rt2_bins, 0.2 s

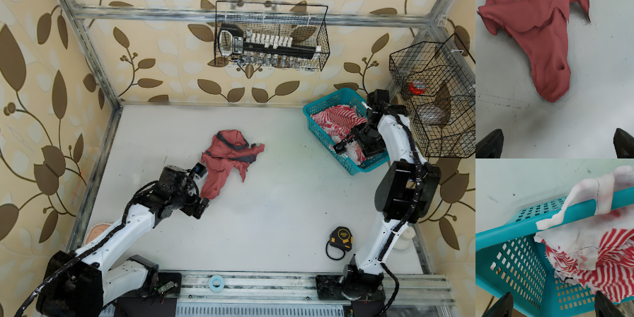R 434 -395 145, 24 -19 -95, 94 30 17, 68. L 256 173 104, 49 -35 -80, -58 -81 0, 94. Camera -159 46 961, 55 -1 -84, 1 -100 1

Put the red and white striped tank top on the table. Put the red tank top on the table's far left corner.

0 133 127 115 130 130 130 70 140 122 114 127 127 131 0
